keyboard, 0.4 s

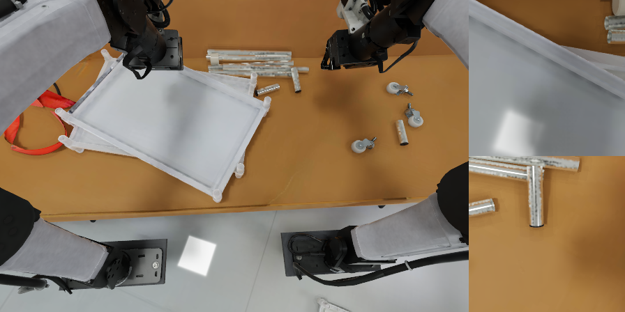R 246 383 380, -7 91 40, 99 0 16, 50. L -145 385 372, -1 87 49, 100 0 3, 58. Camera 567, 3 93 36, 100 -4 0

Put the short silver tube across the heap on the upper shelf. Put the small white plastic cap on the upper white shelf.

R> a10 f27 w33 k1 q2 x1 L> d34 f28 w37 i1 x2
